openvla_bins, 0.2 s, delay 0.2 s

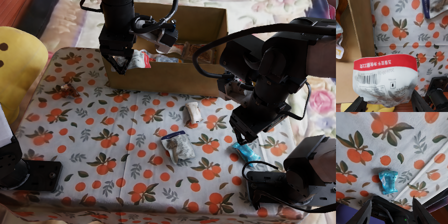R 184 47 562, 2 58 82, 81 -49 32, 57. L -99 -117 569, -6 62 78, -7 78 -62, 58. Camera 557, 0 -58 -81

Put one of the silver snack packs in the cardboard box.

128 129 128 128 128 128 154 128 128 128 129 128 128 154
